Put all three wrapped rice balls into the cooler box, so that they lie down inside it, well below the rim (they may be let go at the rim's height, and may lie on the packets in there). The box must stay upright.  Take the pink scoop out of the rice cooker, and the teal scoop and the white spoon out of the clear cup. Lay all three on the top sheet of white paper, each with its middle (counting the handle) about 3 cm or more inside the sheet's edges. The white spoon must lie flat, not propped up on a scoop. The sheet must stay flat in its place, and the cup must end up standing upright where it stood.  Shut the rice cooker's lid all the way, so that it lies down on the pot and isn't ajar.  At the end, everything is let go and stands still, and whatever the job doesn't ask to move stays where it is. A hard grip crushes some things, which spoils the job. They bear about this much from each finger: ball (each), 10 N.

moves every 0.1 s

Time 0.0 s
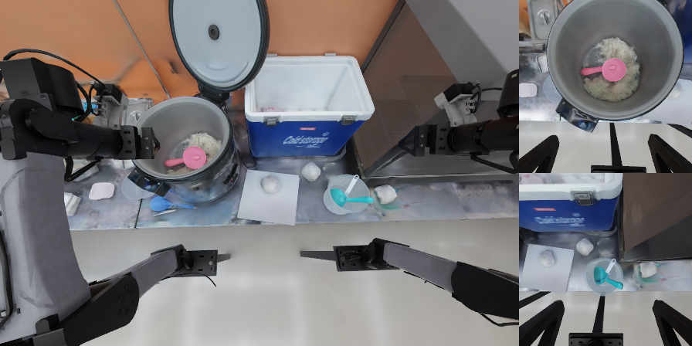C567 R603599316498588547600501503092 L425598310497589546600502503092

R491512503497499501500
R481523505495498502500
R474533507493497502500
R473535508493498502500
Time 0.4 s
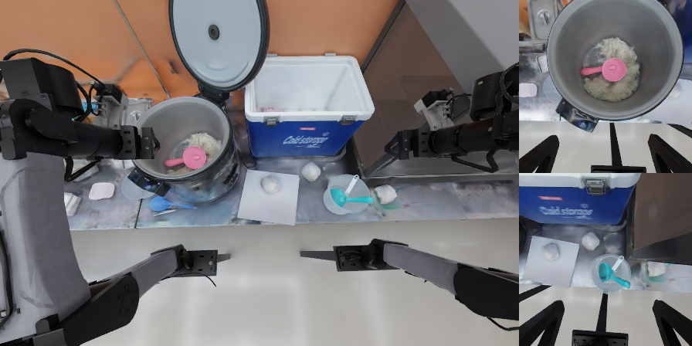C567 R598605316494591542600503508092 L425598310497589546600502503092

R474533511494500502500
R474532512494501501500
R483522510496502501500
R483523509496502500500
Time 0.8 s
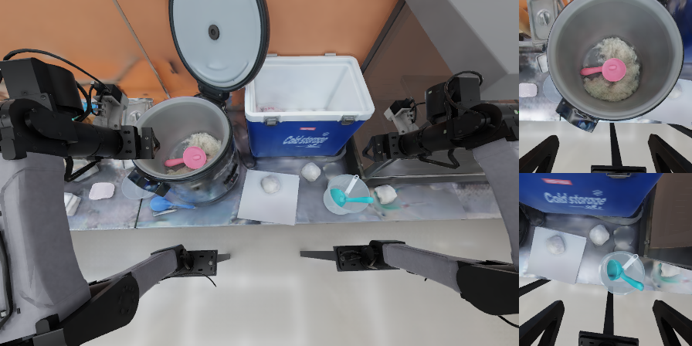C567 R588615319491594534599506512092 L425598310497589546600502503092

R481525508496502500500
R473532508494500500500
R480526506495501500500
R482525507495502500500
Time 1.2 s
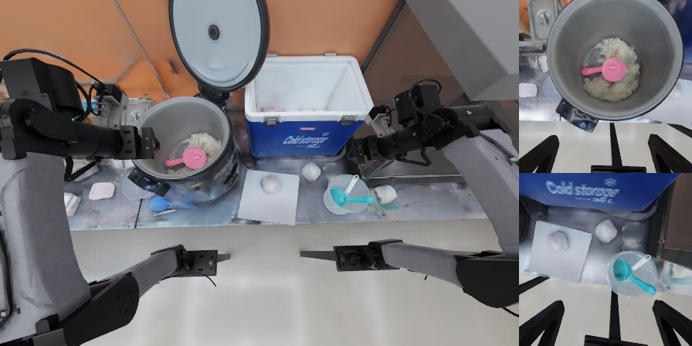C567 R581623320489595528599507514092 L425598310497589546600502503092

R480526507495502499500
R474532507494501499500
R481527504495501499500
R482527504495501499500
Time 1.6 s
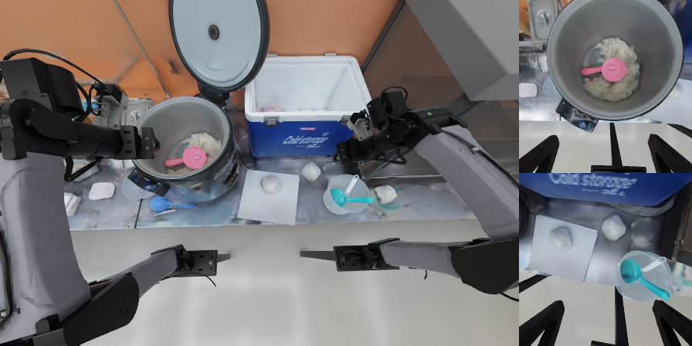C567 R573632322489597522599508515092 L425598310497589546600502503092

R480527504495501498500
R473534504494500497500
R481528502494501497500
R483527501495501497500
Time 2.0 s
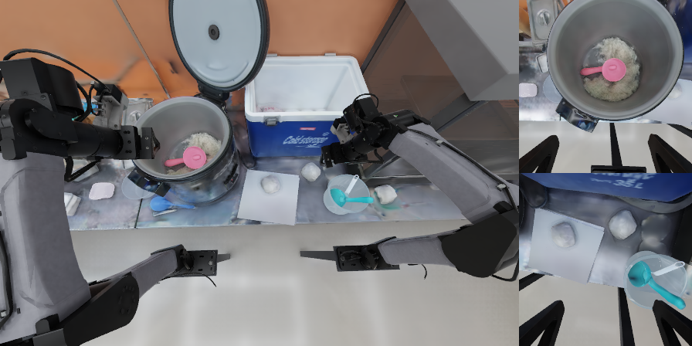C567 R565641323490598517598507518092 L425598310497589546600502503092

R482527502495501497500
R475534501494500497500
R482529499494500497500
R483528499495501497500
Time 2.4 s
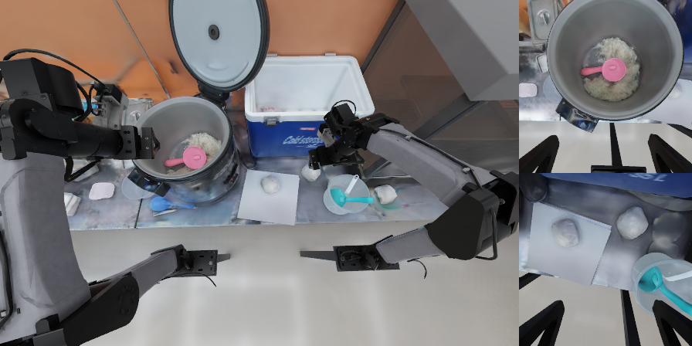C567 R557649324491599512598507519092 L425598310497589546600502503092

R481528500496500496500
R474534499495499496500
R481528499495500496500
R481525501497500497500
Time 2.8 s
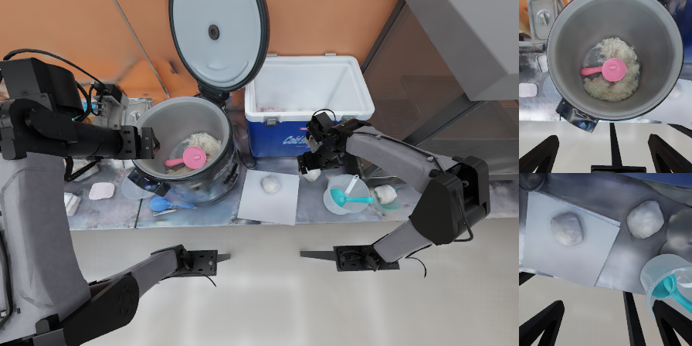C567 R550658324493600507597505522092 L425598310497589546600502503092

R478523504498500497500
R471528504498499497500
R478521503498499497500
R478520504499499497500
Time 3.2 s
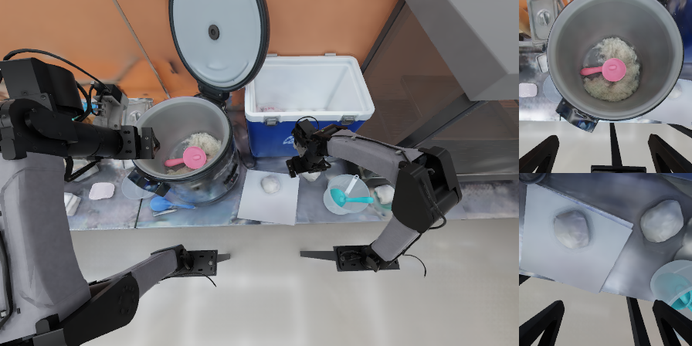C567 R542667324495600504597504525092 L425598310497589546600502503092

R476519506499499498500
R471523506499499498500
R468528504498498497500
R469529503498498497500
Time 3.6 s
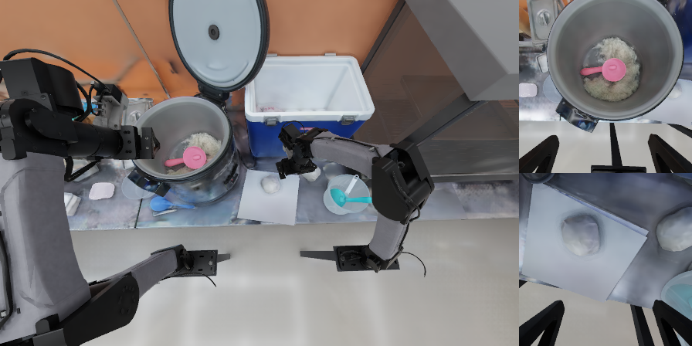C567 R533675325495600503596504529092 L425598310497589546600502503092

R469528504499498497500
R470530504499498497500
R472531504499498497500
R475530504499498497500
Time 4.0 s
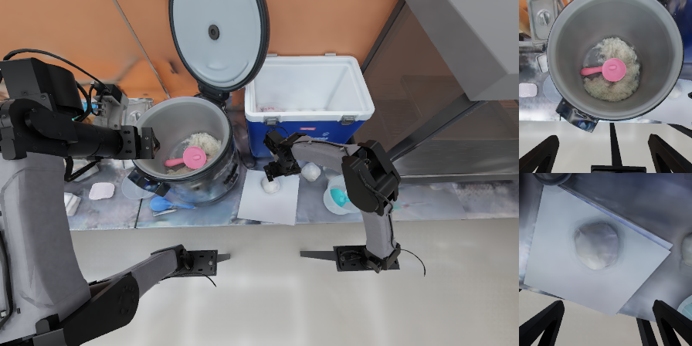C567 R522685326496600502594503533092 L425598310497589546600502503092

R484522502499499497500
R490521501499500497500
R494520501499500497500
R495521501499500497500
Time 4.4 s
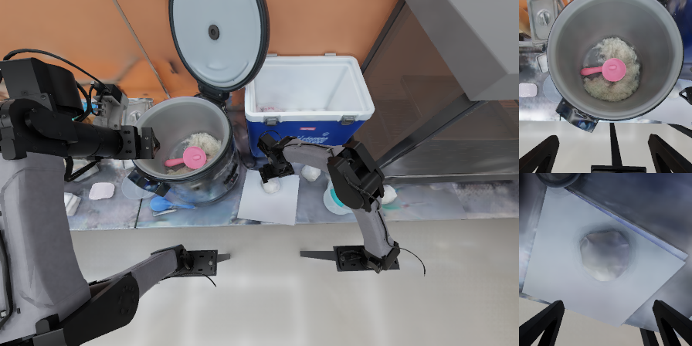C567 R518691327496600502594503534092 L425598310497589546600502503092

R497521499498500496500
R498518498499500497500
R498515499499500497500
R498513499499500497500
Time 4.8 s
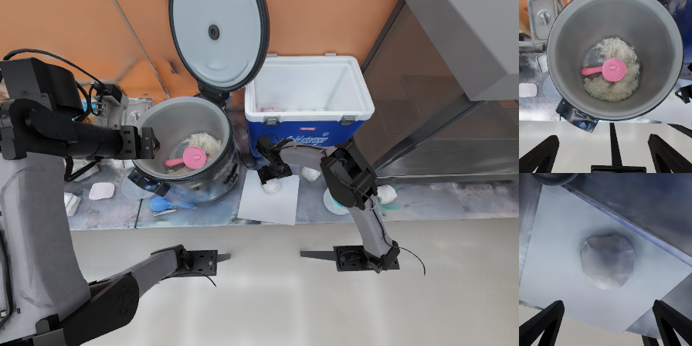C567 R516695328496600501594503535092 L425598310497589546600502503092

R499514498499500497500
R499514498499500497500
R500513497499500496500
R500511497498500496500
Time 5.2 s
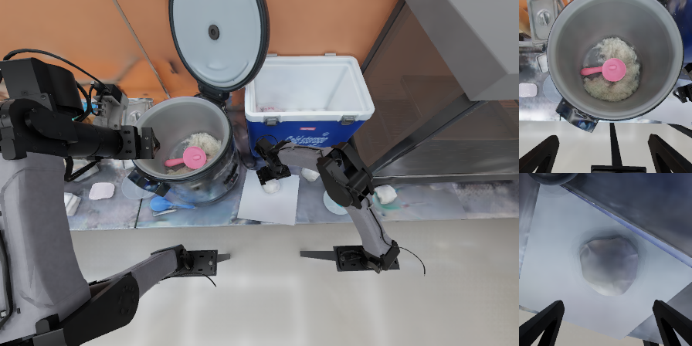C567 R516698328497600501593503535092 L425598310497589546600502503092

R501508498499500497500
R502506497499500497500
R503505497499500497500
R504505496498500496500
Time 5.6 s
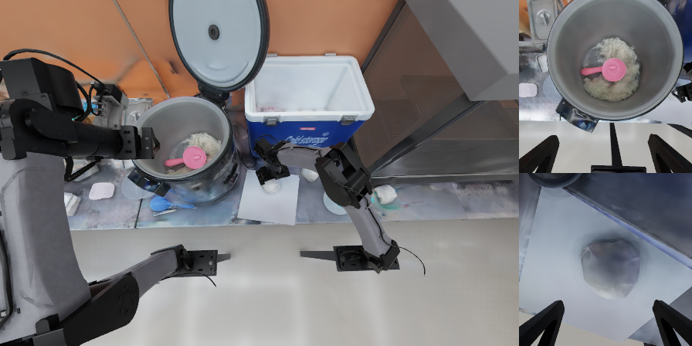C567 R515698328496600502593503536092 L425598310497589546600502503092

R504505496498500496500
R504504496498500496500
R505503494498500497500
R505502495498501497500
